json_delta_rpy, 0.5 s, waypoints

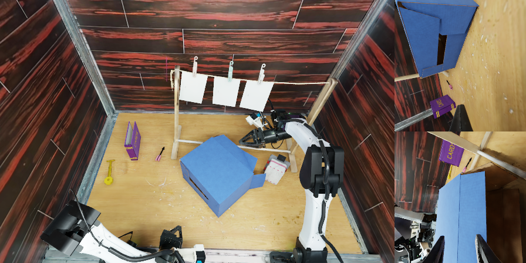R 419 -125 174, -6 93 -37, 34 -33 -88, 40. L 85 125 112, 83 -23 -50, -48 14 -86, 0. Camera -101 53 893, 63 2 -78, 3 -100 0

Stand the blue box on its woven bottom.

{"right": {"position": {"x": 0.1, "y": 6.6, "z": -32.4}, "rotation": {"roll": 0.5, "pitch": 1.2, "yaw": -4.7}}, "left": {"position": {"x": 0.0, "y": -0.1, "z": 0.2}, "grip": 0.01}}
